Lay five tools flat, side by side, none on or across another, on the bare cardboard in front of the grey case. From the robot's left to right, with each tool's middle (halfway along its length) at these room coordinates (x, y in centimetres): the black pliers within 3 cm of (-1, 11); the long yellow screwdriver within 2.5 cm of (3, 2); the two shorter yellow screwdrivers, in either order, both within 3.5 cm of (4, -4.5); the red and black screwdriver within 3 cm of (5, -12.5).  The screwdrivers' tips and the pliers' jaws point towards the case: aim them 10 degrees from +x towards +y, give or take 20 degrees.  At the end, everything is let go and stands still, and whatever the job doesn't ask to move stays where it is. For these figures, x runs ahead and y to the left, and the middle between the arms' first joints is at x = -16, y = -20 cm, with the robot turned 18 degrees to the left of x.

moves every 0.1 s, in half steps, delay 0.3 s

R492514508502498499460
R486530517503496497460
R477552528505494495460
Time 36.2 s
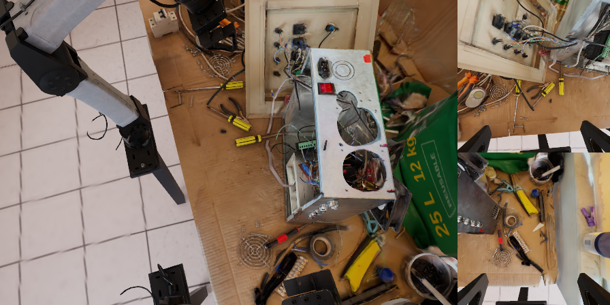C569 R535621233548587514527501404095 L500627366547588510523498403095

R475558535508494492473
R482554535509494488481
R488554534509494486495
R492556535510494484500
R491560539509494486500
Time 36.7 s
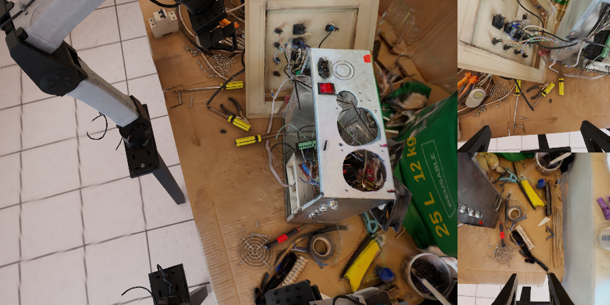C569 R529634237545588517530503405029 L500627366547588510523498403095

R499536531509496488500
R501534529509498486500
R501540529509498486500
R488562534509496486500
R495540523507498489500
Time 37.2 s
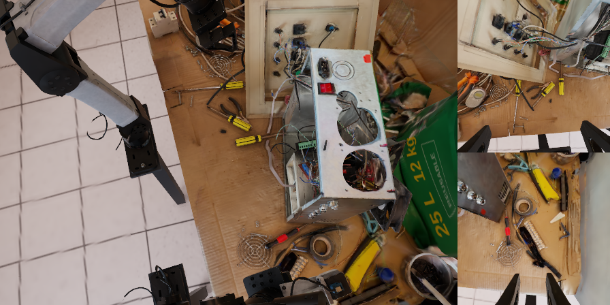C569 R525647242548585522534505406029 L500627366547588510523498403095

R498536524507498487500
R502538527508498485500
R490562533509496486500
R495540523507498489500
R500536525509500488500
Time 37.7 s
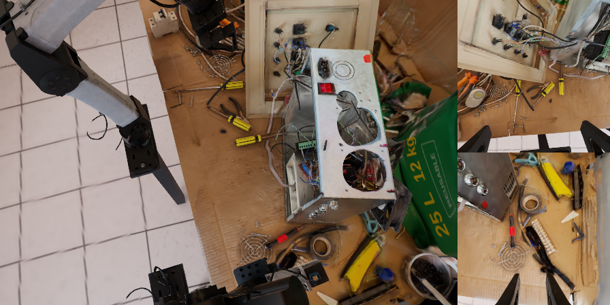C569 R521660247549583527538507408029 L500627366547588510523498403095

R503536530510500484500
R494562534509498486500
R496544524507500489500
R509536525509502488500
R516530528510502484500
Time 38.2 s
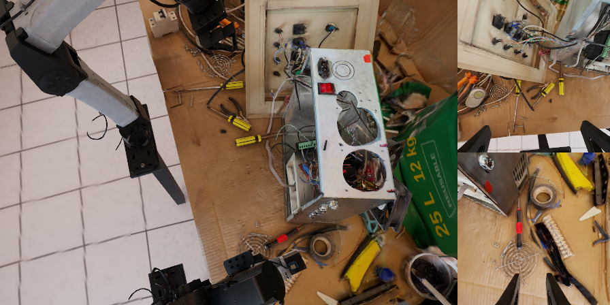C569 R517672251550581531542509409029 L500627366547588510523498403095

R510544529509500486500
R509540525509500488500
R516516520509502488500
R522506520509502488500
R522504520507502489500
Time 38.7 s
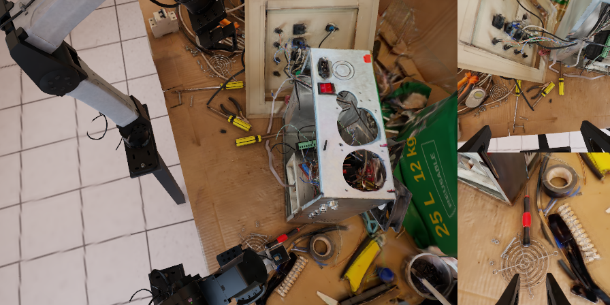C569 R514685255551579534544510411029 L500627366547588510523498403095

R521510517504500491500
R517510516504500493500
R517508514504500493500
R517504514506500491500
R515504514506500491500
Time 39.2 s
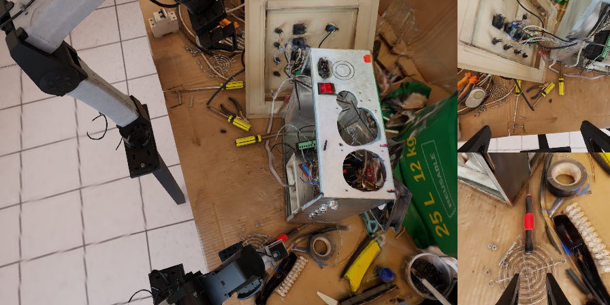C569 R516690258553577535544510411029 L500627366547588510523498403095

R513506513504500493500
R512500511504500493500
R510496509503500495500
R509492506503502495500
R507492506503502495500
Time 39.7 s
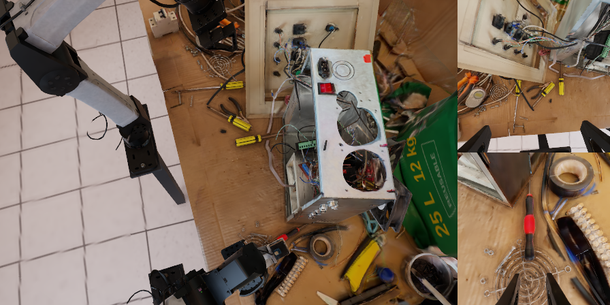C569 R517693259553576536545511411029 L500627366547588510523498403095

R505494505
R505494503
R503496503
hold
hold
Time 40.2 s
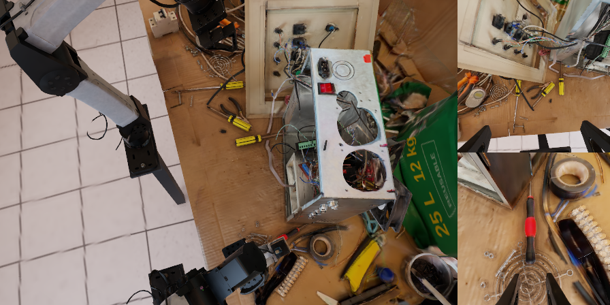C569 R518693260555575537544511411029 L500627366547588510523498403095

hold
hold
R520506513500496500500
R539514526
R539512526
R546504533503494495500
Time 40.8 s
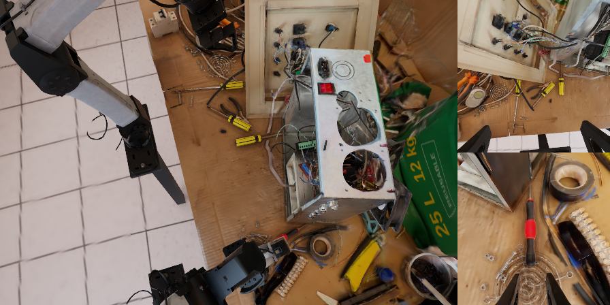C569 R519692260556574537544511411029 L500627366547588510523498403095

R549492536509494490500
R544502531506494493500
R541500528506494493500
R530504521503494495500
R525504516503496497500
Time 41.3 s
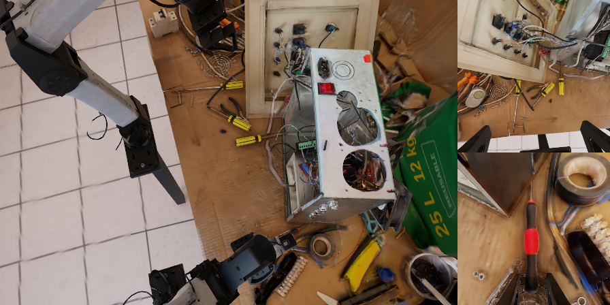C569 R523698264553577536545510411029 L500627366547588510523498403095

R516510510
R511516507
R505520503
R500526500497498505500
R495526497496498507500
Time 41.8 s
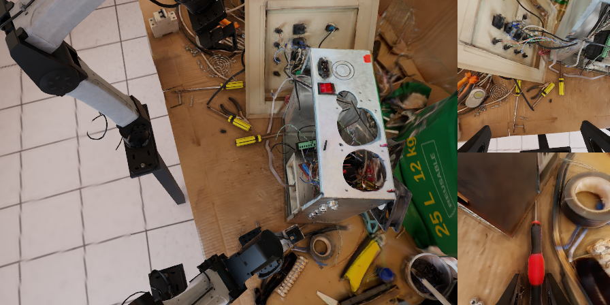C569 R528699267556573539547511412029 L500627366547588510523498403095

R489526493496498509500
R486526491493498511500
R484528490493498513500
R482528490493498513500
R482528488493498513500
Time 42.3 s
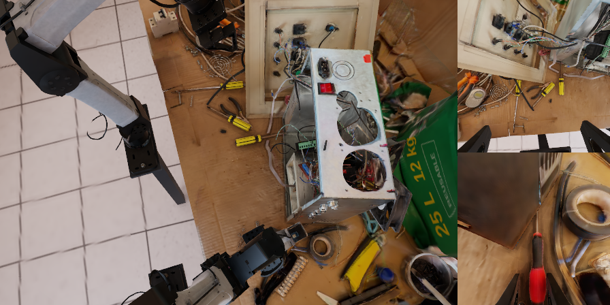C569 R530699269559570540547511412029 L500627366547588510523498403095

R482526488493498513500
R482526488493498513500
R482526488493498513500
R480508487493498513500
R482490488493498513500
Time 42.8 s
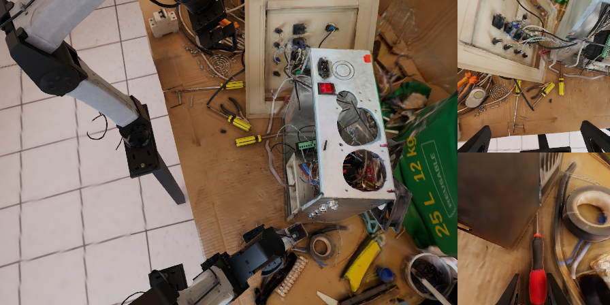C569 R531699269559570540547511413029 L500627366547588510523498403095

R482484488493498513500
R489478493496498509500
R502486500
R509496504
R513502505
R513502505
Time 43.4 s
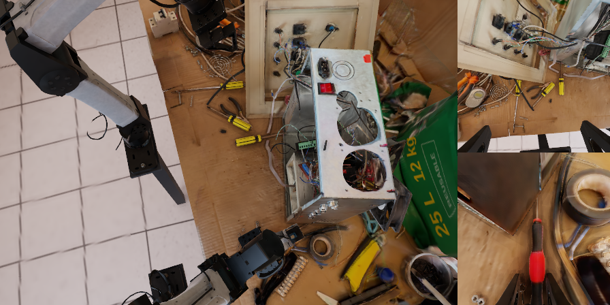C569 R527699267553576538547510413029 L500627366547588510523498403095

R508508502
R504516501
R500520498
R495526495
R488526491497500505500
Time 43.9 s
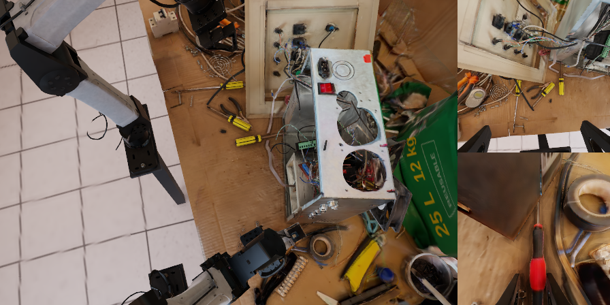C569 R529699268555574539548511413029 L500627366547588510523498403095

R484526488496500507500
R481526485493500511500
R481526485493500511500
R481526485493500511500
R481526485493500511500
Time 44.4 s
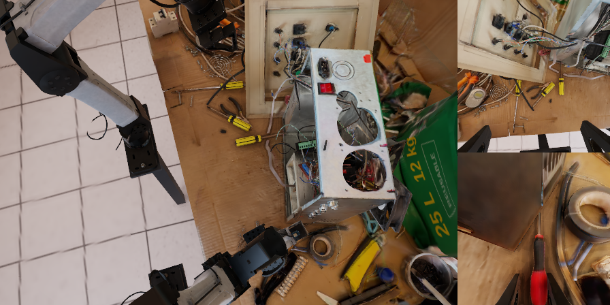C569 R531699269558571541548511413029 L500627366547588510523498403095

R481526485493500511500
R481526485493500511500
R485512484496500507500
R488500481498502501500
R488500481
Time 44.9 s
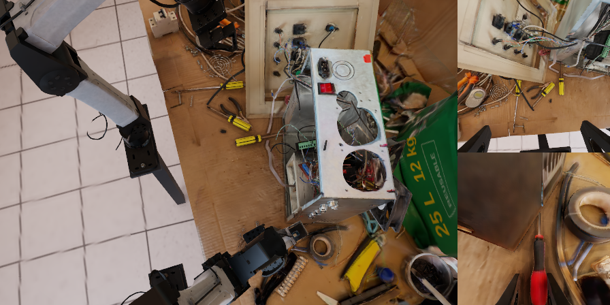C569 R531699269558570541548511413029 L500627366547588510523498403095

R489502485
R496500491498500501471
R498500491498500501471
R497500495500500500485
R497500495500500500485
R499500496500500500485
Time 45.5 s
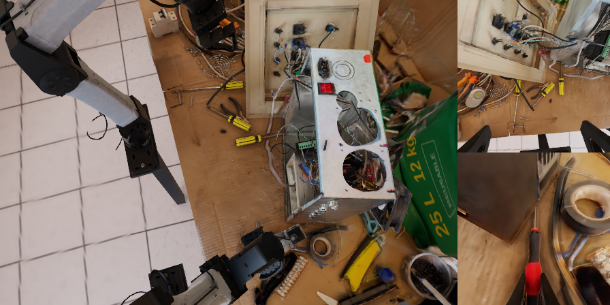C569 R529699267558571540548511413016 L500627366547588510523498403095

hold
hold
hold
hold
R497474495
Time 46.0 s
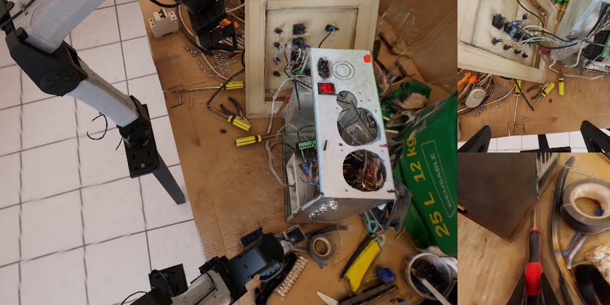C569 R529699267557571541548511413015 L500627366547588510523498403095

R492448492
R490434491
R495428497
R481442492
R463454483
R443466489501506496490
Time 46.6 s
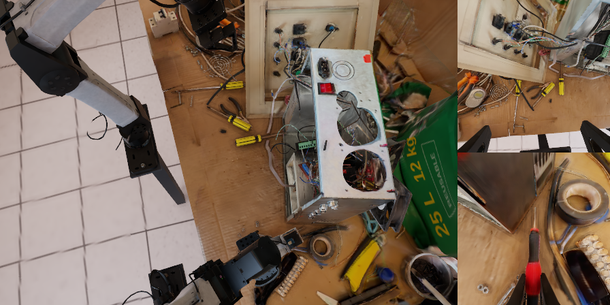C569 R526694264556572540547511413015 L500627366547588510523498403095

R424482499500510498490
R423498505500514502490
R439502516500526502490
R455500533502536499490
R466498548503540495490
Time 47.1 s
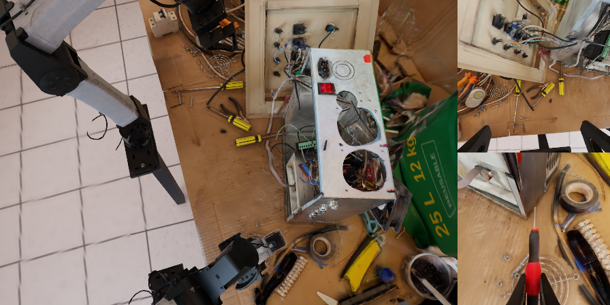C569 R515687264557571542550510414015 L500627366547588510523498403095

R485478564511548490490
R500456586522552485490
R503448599529548482490
R504456604528546484490
R507464600528542486490
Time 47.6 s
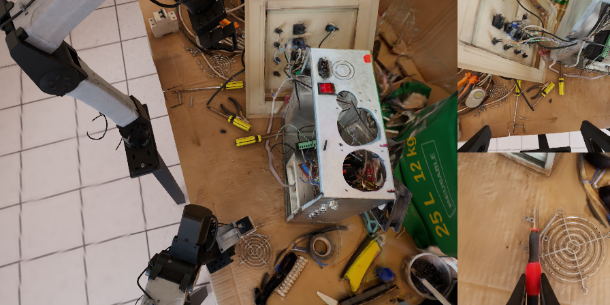C569 R500694271556579525540500409015 L500627366547588510523498403095

R508470596524536487490
R508472572521528489490
R507486557519520488490
R506496546515516489490
R506504545512514491490
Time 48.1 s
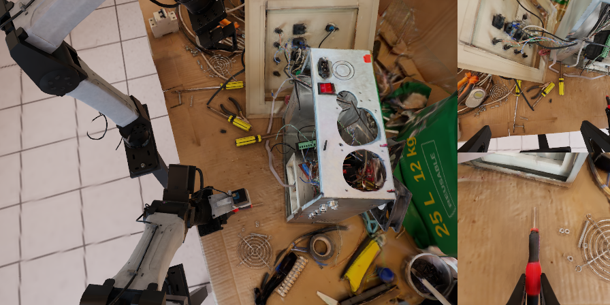C569 R498693287564575517521504402015 L500627366547588510523498403095

R505500548514510491490
R505492550517508490490
R504492546517506490490
R505494542515504489490
R504494536515504489490
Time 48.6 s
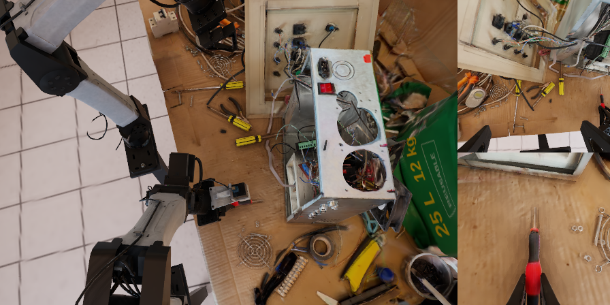C569 R498697290565575512514503401015 L500627366547588510523498403095

R504496536515502489490
R504494534514502491490
R503492531514502491490
R501490529512500493490
R502490527512500493490
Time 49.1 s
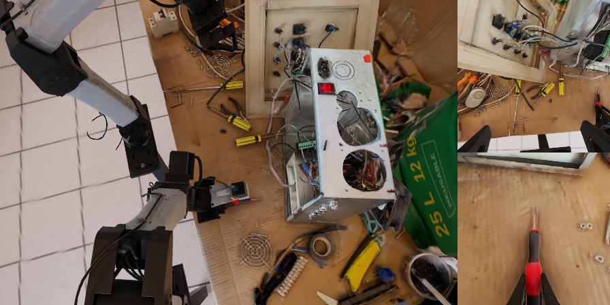C569 R499699292566574512513504401015 L500627366547588510523498403095

R500490525510500494490
R501492523510500494490
R502490519508500494490
R502490517507502496490
R503490513505502495490
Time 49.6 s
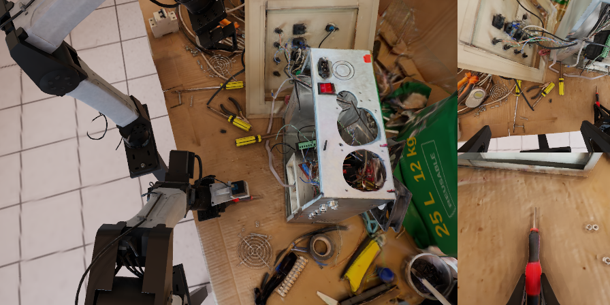C569 R499699293567573514513506401015 L500627366547588510523498403095

R502492509
R501496504
hold
hold
hold
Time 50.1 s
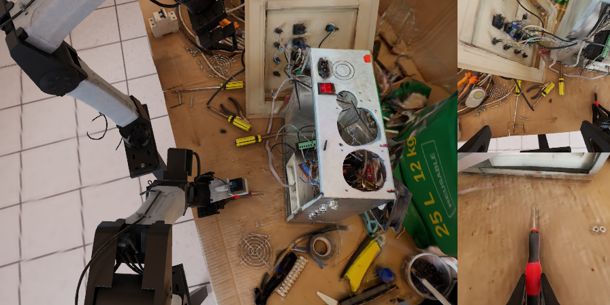C569 R499698295569571516513509401015 L500627366547588510523498403095

R500500500500500502515 L490510518503498503460
R500500498500500502515 L480520534506498508460
R500474498500500502513 L463532553511496513460
R500446498 L454538563517498514479
R500434498 L456532557518500512487
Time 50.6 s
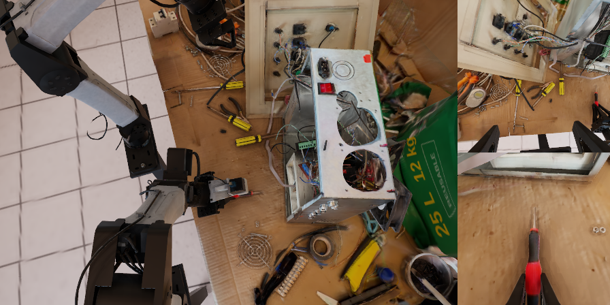C569 R499698295569571516513510401028 L499628368546588511524499403056

R499436504495494503500 L452526557520502511500
R499452504484488507500 L448522558522502511500
R499466504478486507500 L448522556520502511500
R496476518473478512513 L442524554522502513500
R495486530470474515513 L440524554522502513500
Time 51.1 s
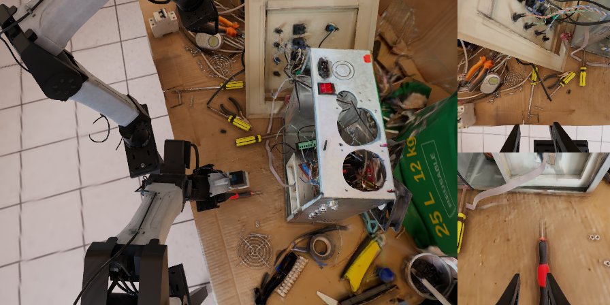C569 R499689298569570518514512402028 L490636378537591517528507404035

R497496530472476516508 L446522547520504511500
R495508538467470519500 L446524545520504511500
R494514544462466520500 L448526545520504511500
R493512556460460521500 L464518533517504508500
R491510564462458524500 L482506523513504505500
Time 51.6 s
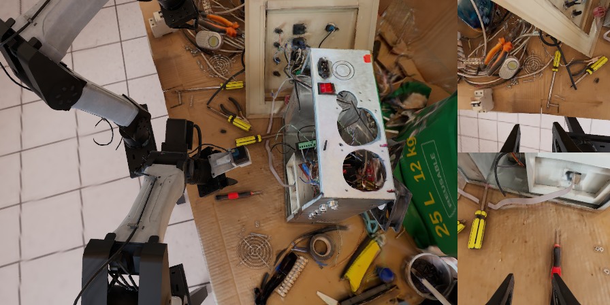C569 R499682306565574517525501403041 L478642387528593526529517406035

R490508561462456524500 L499496512510506500500
R490510559462454524500 L500496508506504499500
R491512531447432514500 L499496506
R491516504435408505500 L499498504
R491516486427388497500 L499498504
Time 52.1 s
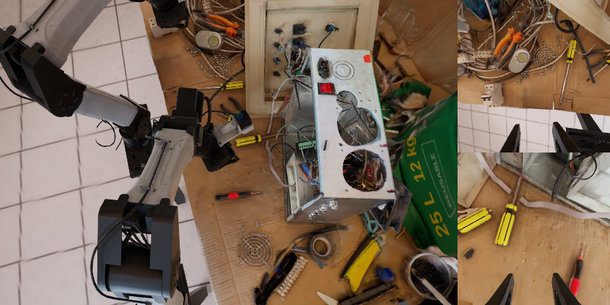C569 R500681321554583515545486412041 L473645392524592531527524407035

R493514484424378492500
R496512491426374493500
R498510491426372491500
R498510491424372490500
R498510491424370490500
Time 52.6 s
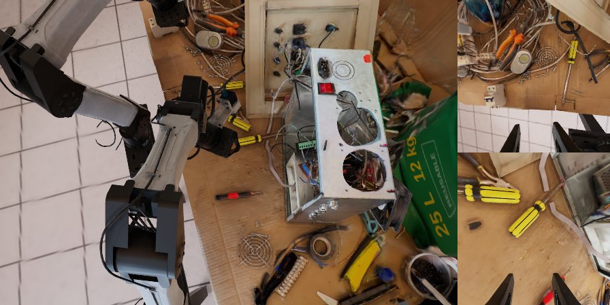C569 R499681325549586512581459458041 L473645392525591532526526407035

R496508518438392502500
R496508542450414511500
R495506565461432520500
R493508566465442525500
R488510559467446527500
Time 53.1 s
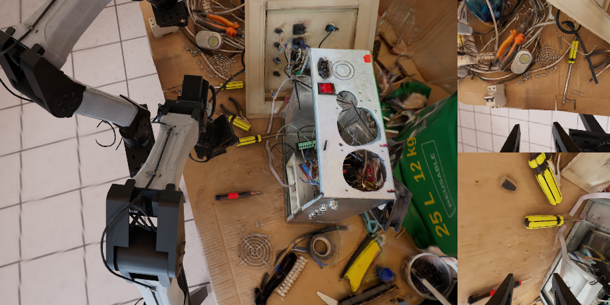C569 R499681329547588510577454543041 L473645392525591532526526407035

R486514552466448529500
R484518523472462524500
R486524515474464525500
R486528507474466525500
R492526519478468524500
